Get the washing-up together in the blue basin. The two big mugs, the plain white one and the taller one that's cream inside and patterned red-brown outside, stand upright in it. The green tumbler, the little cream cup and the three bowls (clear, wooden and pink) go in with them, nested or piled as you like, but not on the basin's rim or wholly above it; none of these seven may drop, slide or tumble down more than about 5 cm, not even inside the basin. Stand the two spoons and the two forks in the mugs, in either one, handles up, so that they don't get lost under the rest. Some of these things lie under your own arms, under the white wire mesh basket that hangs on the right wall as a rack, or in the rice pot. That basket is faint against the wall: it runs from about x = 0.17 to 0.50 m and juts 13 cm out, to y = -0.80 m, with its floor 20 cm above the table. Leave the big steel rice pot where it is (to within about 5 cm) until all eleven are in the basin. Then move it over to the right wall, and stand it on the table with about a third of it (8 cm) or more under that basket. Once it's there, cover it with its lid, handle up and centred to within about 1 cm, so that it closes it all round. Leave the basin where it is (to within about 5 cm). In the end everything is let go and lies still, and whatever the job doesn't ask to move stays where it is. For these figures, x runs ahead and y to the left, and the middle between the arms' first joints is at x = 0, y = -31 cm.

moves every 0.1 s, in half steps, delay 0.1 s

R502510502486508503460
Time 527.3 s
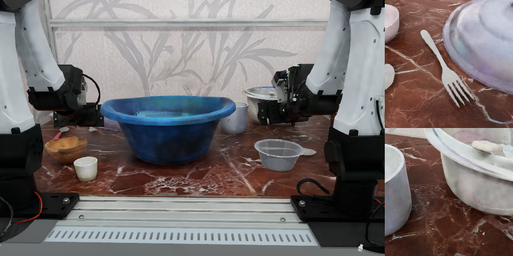C518 R565556457489536593599494514093 L415563458486549586599502515094

R507522503473516508460
R500508512467518511463
R498484519472520512483
R493472516469522510491
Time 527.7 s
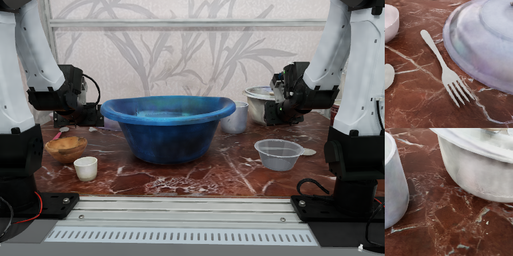C518 R564557459492547588600499510038 L415563458486549586599502515094

R493476507466524511500
R489478504459526510500
R486478503455528511500
R480476502453528511500
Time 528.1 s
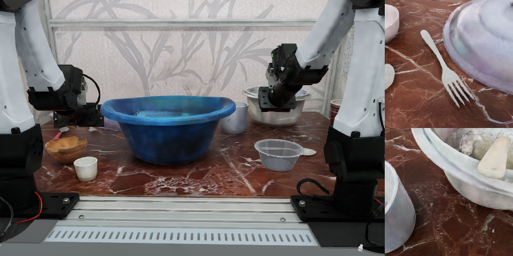C518 R560550464497559581600505501037 L415563458486549586599502515094

R476482501451528510500
R473504497446528507500
R472520491444528505500
R484526483456522503500
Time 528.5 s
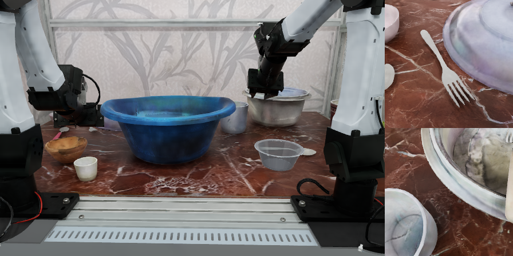C518 R553544470500572569599510489037 L415563458486549586599502515094

R490524482460522502500
R493520485464520501500
R487510497467518500500
R489506496476514501500
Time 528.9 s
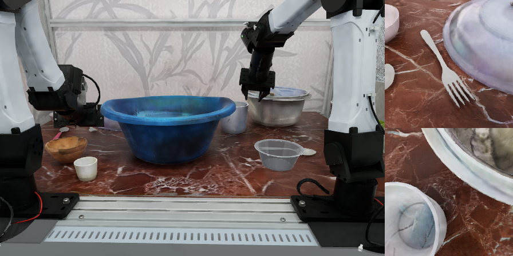C518 R550546471503583556597510480037 L415563458486549586599502515094

R494508491479512498500
R496506491481510498500
R493504497484510499500
R492502500485508499500
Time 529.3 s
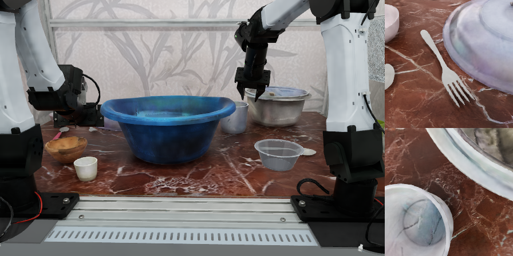C518 R548547471504587549597509476037 L415563458486549586599502515094

R492502502485508499500
R493502497489506498500
R497504495491504498500
R500504490493504497500
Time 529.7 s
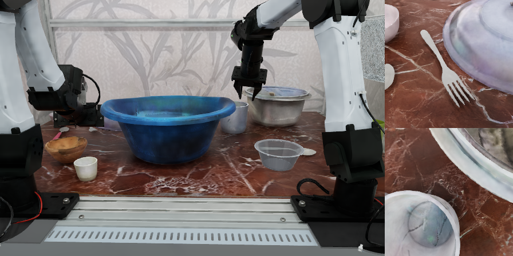C518 R546547472505589546596509473037 L415563458486549586599502515094

R502502491495504497500
R501502496
R501500496
hold
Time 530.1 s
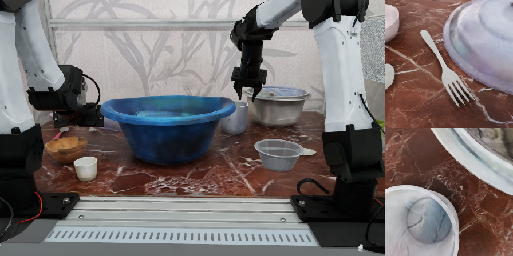C518 R546547472505589544596508473037 L415563458486549586599502515094

hold
R504500499
hold
hold
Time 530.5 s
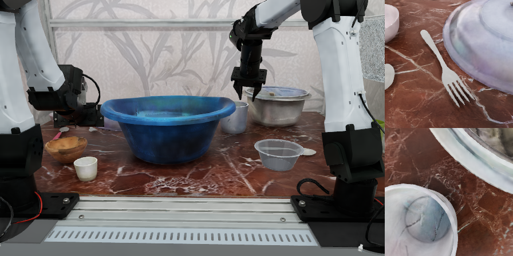C518 R547547471506590544596507472037 L415563458486549586599502515094

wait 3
R500514510
R502524518500498502500
R503530524
R502522522
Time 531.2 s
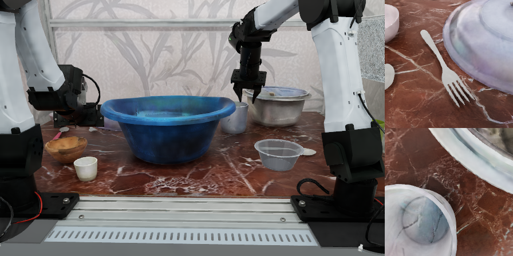C518 R547550472507590542596506471037 L415563458486549586599502515094

R502516520505498503500
R504512518505498503500
R505516515
R507524513
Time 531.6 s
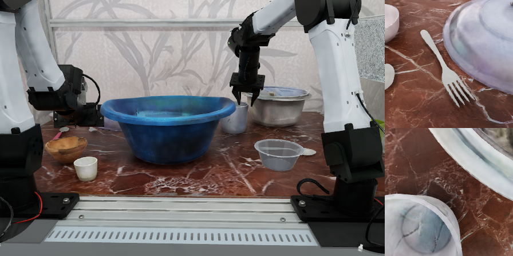C518 R546552474507590544595507471037 L415563458486549586599502515094

R506526511
R506528509
R505526505
R506522501
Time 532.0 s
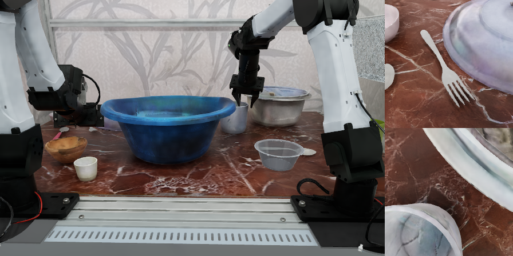C518 R546554476507589545595507471037 L415563458486549586599502515094

R506518499
R506516499
R506516499
R505516497
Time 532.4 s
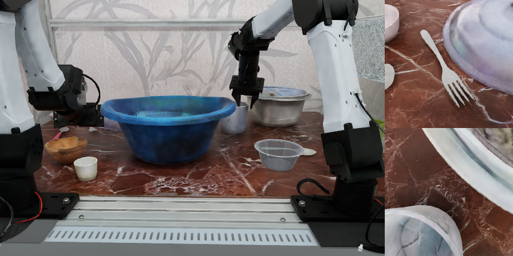C518 R547554476507589545595507471037 L415563458486549586599502515094

R505514497
R502508498
hold
hold
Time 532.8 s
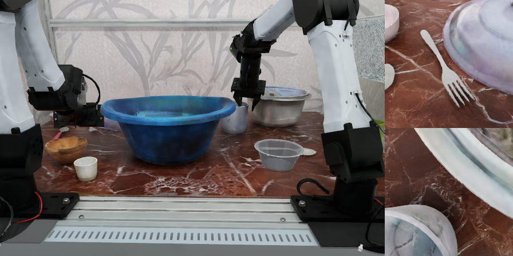C518 R547556476506590544596507472037 L415563458486549586599502515094

hold
hold
hold
R500502498498500500463
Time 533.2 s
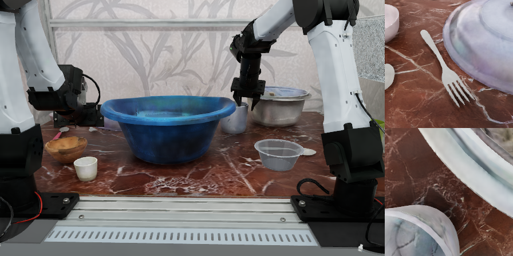C518 R547556476505590544596508472037 L415563458486549586599502515094

R500500500498500500463
R500500500500500500485
R498500498500500500492
R498500498500500500492
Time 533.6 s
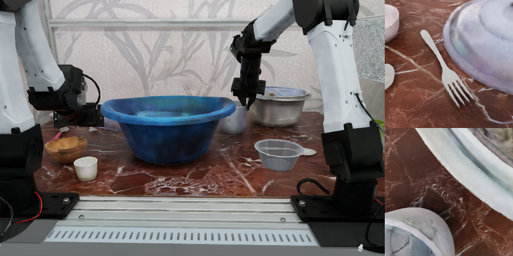C518 R548556476506590544596507473009 L415563458486549586599502515094

R498500498500500500492
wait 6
R504476489494500499492 L490508490493486495460
R505452476487498497492 L482516481485472489460
R502422477491496498492 L480514480483468487461
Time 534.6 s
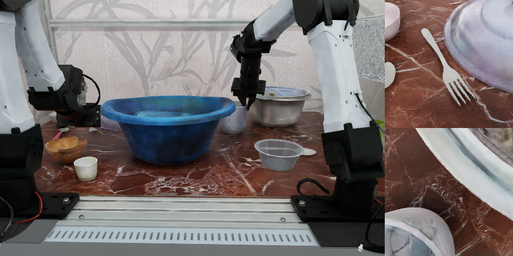C518 R548556474507591541596505472009 L414565457483552584598502519055

R492396491500492502492 L483500485487470488481
R487376507511492506492 L486490491492472489490
R486388511515492505492 L491492494494478493500
R483382506518490507492 L490494492493478493500
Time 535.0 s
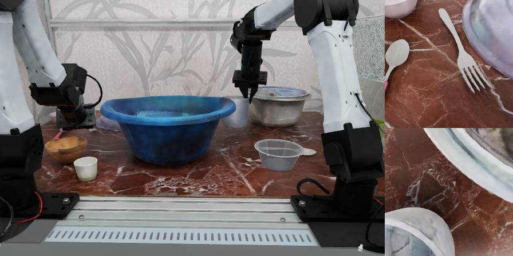C518 R548546473506593537597504474009 L413566455476558578595499530036

R481376498520488506492 L489496488492476491500
R474358495522486508492 L487492486492474489500
R476364501524488507492 L490488490494478493500
R473356495529488511492 L489490486492474491500
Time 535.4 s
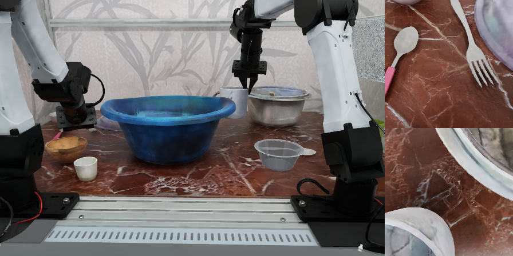C518 R546538472504593537598504479009 L412566453472563572592497539036

R471352488529486511492 L490492482490472490500
R468346482529484511492 L489492478487466488500
R471360488529486511492 L488490480490472492500
R458366482529484511492 L489490474488470492500
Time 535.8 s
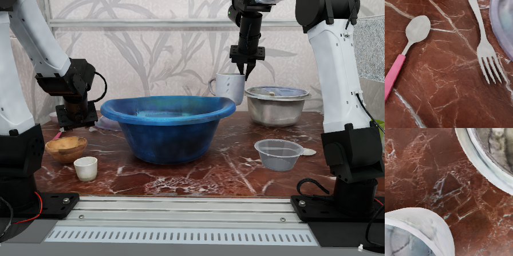C518 R542527471500591542599507485009 L412566451467568565587495549036

R447376472529482511492 L487490468486466491500
R443382471527480511492 L490486471486466491500
R432390467527478511492 L492482469486464491500
R427398464525478513492 L490486463484464491500
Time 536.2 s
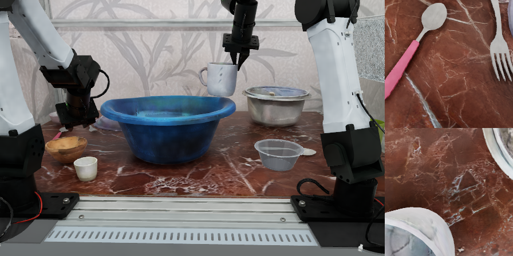C518 R533521466495590544599509494009 L412565448464574556579493560036

R421406461525478511492 L490488459482464491500
R441412471523484512492 L489492464487470495500
R440424473521484512492 L490492463485472497500
R438432476521482512492 L492494461483470495500
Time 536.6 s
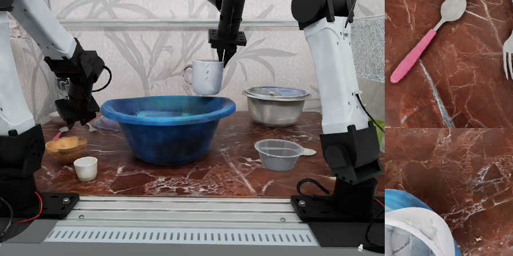C518 R522519460490590543599509505009 L413564445461579547571493571036

R427440472521478512492 L494488460483468495500
R438442478521482512492 L493492467485472497500
R436460484519482513492 L494498458481472498500
R437474492518482511492 L493500455479472496500
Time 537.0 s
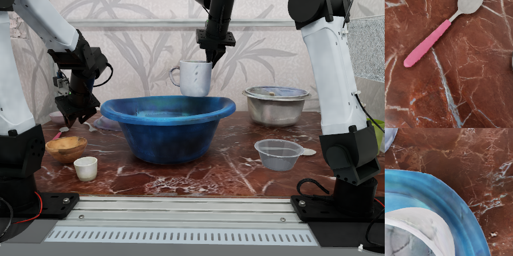C518 R512520455486590541598508515009 L414562442460583538561493579036

R427486494518478511492 L495496454477468497500
R437476501519482513492 L496496460481474498500
R438492504517482513492 L500498457479474496500
R443508512515484511492 L503498453476472495500
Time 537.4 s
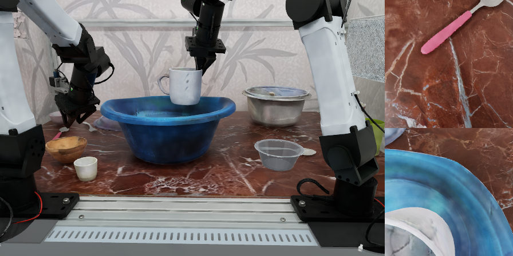C518 R505525451483590540597508524009 L414560439459587529551496586036

R441526512512484510492 L507496452476468493500
R441536510512484508492 L512494447474466491500
R439540510512482508492 L512494440469462490500
R448526515512486510492 L511496443470466492500
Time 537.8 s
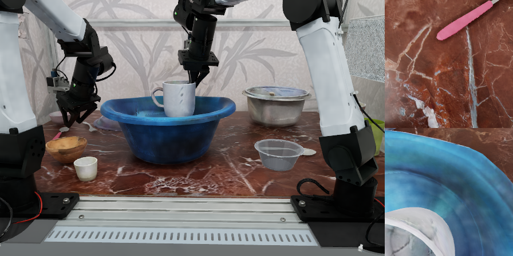C518 R501537450483592537595505530009 L416559436461591516538500592036

R455526519512488510492 L514494440468462492500
R460524522515490511492 L517494435466462493500
R464512522515492513492 L515494442470468494500
R469510520513494512492 L514494440470468494500
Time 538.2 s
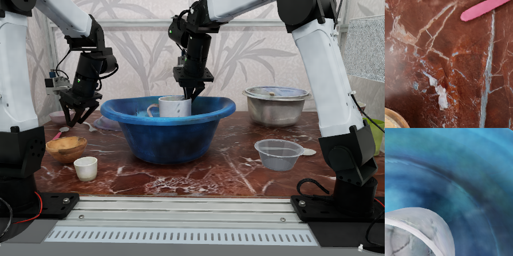C518 R498547449483592534594504534009 L420558432466594502524506597036

R474502524513494514492 L514494440471470496500
R477498525515496513492 L518492445471470496500
R478494525513496514492 L512492451473476497500
R480488524513498512492 L509492453475480499500
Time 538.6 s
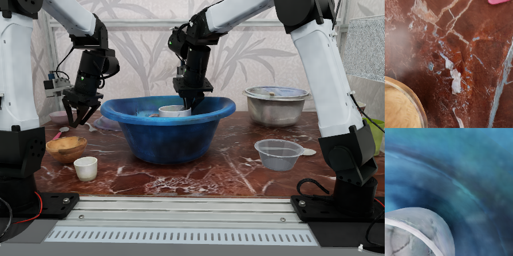C518 R498553449483592534593504535009 L423558429470595491512513598036

R481484526513498512492 L505492456478484500500
R482486524513498512492 L504492458478486502500
R486488523512498510492 L503492463478488502500
R488490523510498510492 L503492463478488502500
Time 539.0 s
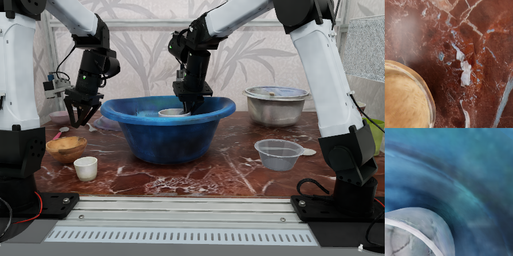C518 R498555450482592535593504536009 L424558427473595486506516599036

R489490525510500510492 L503490463478488502500
R488490521510500510492 L501490463480490504500
R487490519510498508492 L497490466482494504500
R487488519510500508492 L496492468483496506500
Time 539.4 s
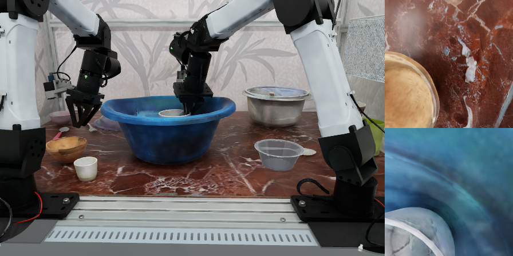C518 R498555450481592535593506536009 L425558427475595483503518598036

R487488519510500508492 L496492468483496506500
R487490519508500509492 L496492470485498505500
R487488519508500509492 L494492473487498505500
R487488519508500509492 L495492476489498504500
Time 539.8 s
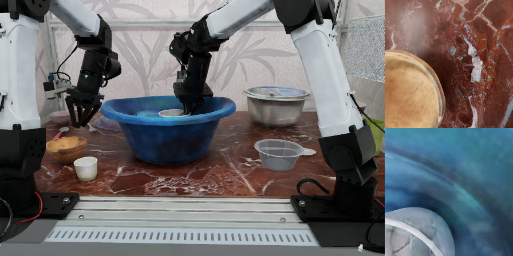C518 R498555450481592535593506536009 L425557425474594480502521598036

R489488518510500508492 L495494485492500502500
R489488516507500507492 L498496490
R492488512507500505492 L499500496
R492488512505500505492
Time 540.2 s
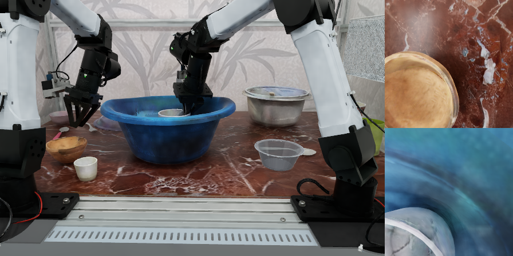C518 R497555451480591536593506536009 L425556423473593476501525597036

R492488512505500505492
R492488510505500505492
R495490507
R496490503
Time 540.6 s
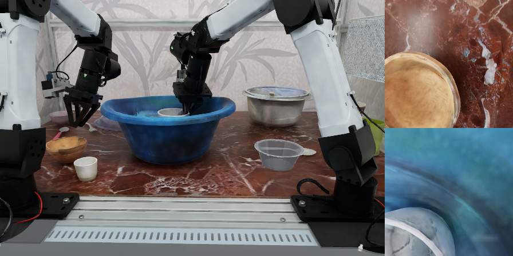C518 R497555453478590538593507536009 L425556423473593476501525597036

R498492500
R500492498
R500492498
R500492500
R500494498
R500494498
R500494500
R500494498
R500494498
R500494498
R500494500
R500494500
R500494500
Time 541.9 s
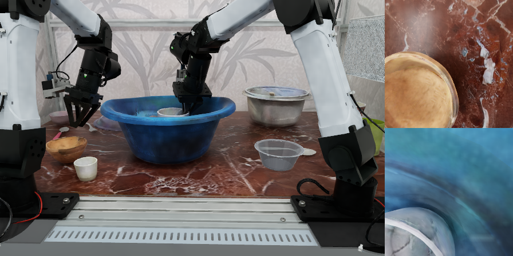C518 R497555452478590538593507536009 L425556423473593477501525597036

R498494500
R498492500
R498492502502500500514 L494518499
R498492502502500500513 L490532500
R498494502502500500511 L490540500
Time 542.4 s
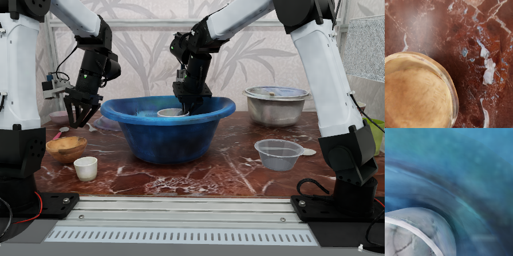C518 R496553453477589539593508536020 L425558422473593476502525597036

R505504497 L491534506
R509516494 L491530506
R509518494495500495500 L491524506
R509518494495500495500 L490522502
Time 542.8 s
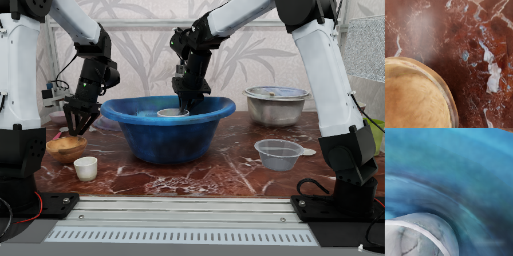C518 R496552454476588540593509536021 L424563422473593476503525597036

R507518493 L490522502
R507518493 L490522500
R507516493 L492520500
R507516494 L492516500
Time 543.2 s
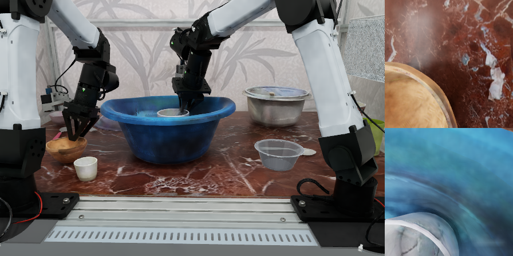C518 R496552453476589540593508536021 L423566421474594477503525597036

R505516495 L492510502
R504514497 L493506504
R504514497 L493504504
R502512498 L494504501
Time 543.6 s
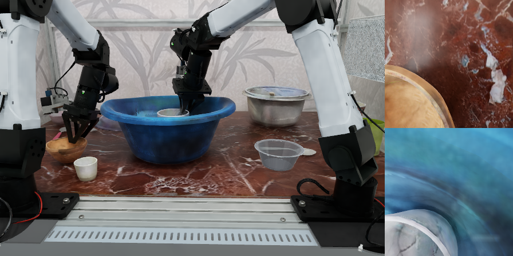C518 R496552453477589539593508536021 L423567422474594477503524597036

R502510500 L494502501
R500508500 L496500501
R500506502
hold
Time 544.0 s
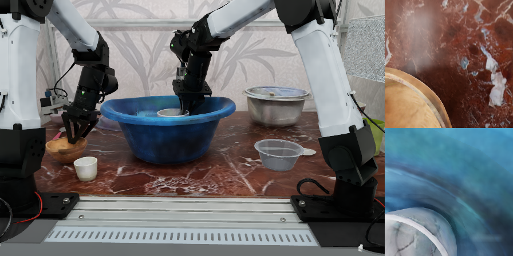C518 R496554452478590538593507536021 L423567422474594477502525597036

hold
hold
hold
hold
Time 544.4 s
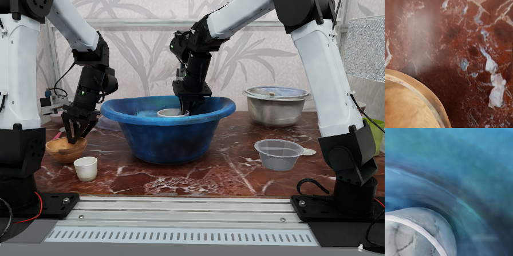C518 R496554452478590538593507537021 L423567422473594477502525597036

L500500500498498500464
L500500500498498500464
L500500500500500500485
L500498500500500500490
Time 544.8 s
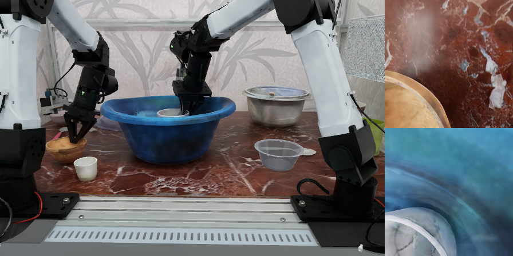C518 R496554452478590538593507537021 L423567422473593476502525597010

L500498500500500500490
L500500500500500500490
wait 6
R509478486500500498509 L498466488494502501490
R518458470495500497509 L493432477488504502490
R527430452492496500505 L499392486495516503490
R532400438491492504500 L507366496502528502490
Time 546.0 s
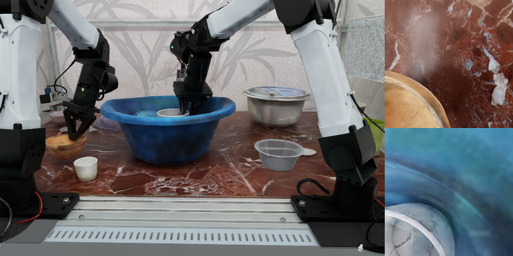C518 R499554450481592535593506536029 L422562422472592474503528596010

R551378430490490510500 L518358500512540500490
R569376427487488515500 L527364501514548499490
R582402432485488515500 L527392494512546500490
R589434435480488514500 L523414493508542500490
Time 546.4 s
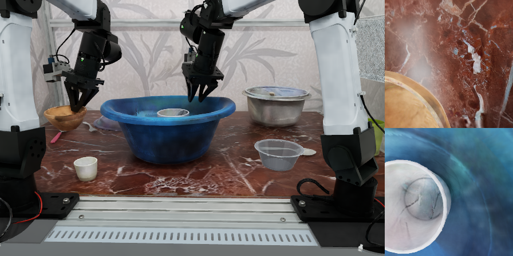C518 R507537443474591532591512539029 L426542425470595489522518596010

R583466434478486511500 L519430494508538500490
R577486435475486509500 L524434499512536500490
R577490437478486511500 L529434502516536499490
R578490439480488512500 L530434506518536498490
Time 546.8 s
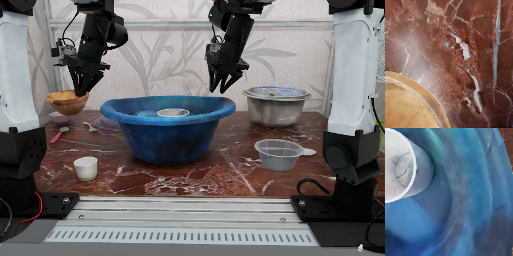C518 R522535437472593522590518540029 L430534425469595498539515591010

R576496442482490514500 L534436507518534498490
R572504443484490513500 L537440511518534498490
R570512445484490513500 L541442512518534498490
R544504454488490511500 L530454508514526499490
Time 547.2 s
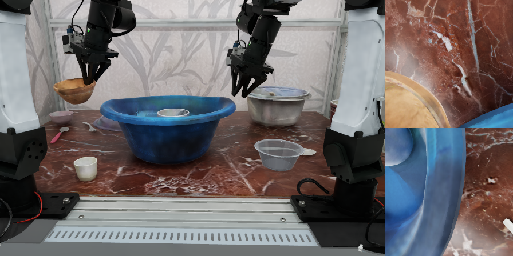C518 R536538432469594514589524538029 L436528427471595509553509584010

R540506457488492511500 L538456509514526499490
R542512457488494511500 L549458510514528499490
R552520453484496511500 L560458512516532497490
R554520454484498511500 L572470512512534500490
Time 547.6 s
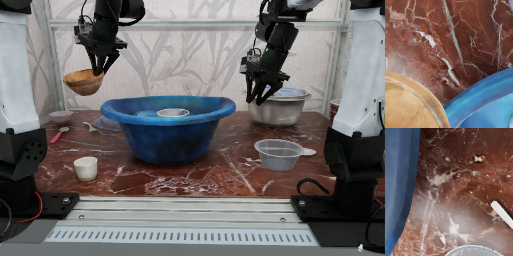C518 R546542429467594509589528536029 L444522429474595518564503576010

R546518454486498511500 L579482508508534500490
R538516454488498511500 L581488508506532501490
R532512455488498511500 L584498499504532501490
R529508460490498512500 L582504494503530504490
